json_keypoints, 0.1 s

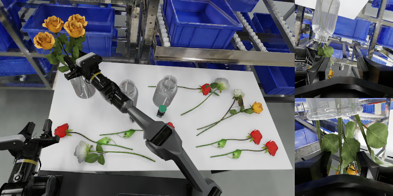R 465 265 265, 64 77 3, -76 63 13, 44. L 189 325 211, 96 13 -24, -18 96 -22, 48. Camera -2 15 845, 48 -9 -88, 5 -99 13
{"right": {"points": [387.9, 172.8, 261.6, 488.8, 245.0, 260.5, 440.3, 285.1, 268.8]}, "left": {"points": [73.8, 308.8, 239.3, 183.0, 356.9, 203.3, 195.5, 292.1, 218.0]}}

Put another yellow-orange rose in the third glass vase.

{"right": {"points": [387.0, 170.7, 271.7, 490.2, 240.8, 272.8, 438.3, 284.0, 282.0]}, "left": {"points": [73.7, 308.8, 239.3, 183.0, 357.2, 203.4, 195.6, 291.8, 218.3]}}
